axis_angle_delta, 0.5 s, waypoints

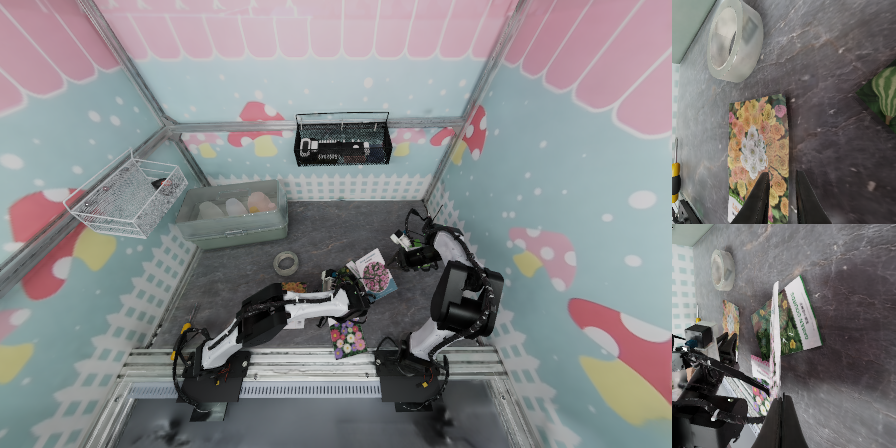R 283 -269 131, 7 74 -67, 16 -67 -72, 0. L 202 13 42, 48 59 -65, 1 -75 -66, 19. Camera -53 -77 797, 62 0 -78, -1 -100 0

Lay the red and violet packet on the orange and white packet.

right position: 0.0 0.0 0.1; rotation: -0.97 0.02 0.22 0.4; gripper: 0.0
left position: -1.7 -0.6 2.3; rotation: 0.09 0.03 -1.00 20.6; gripper: 2.0
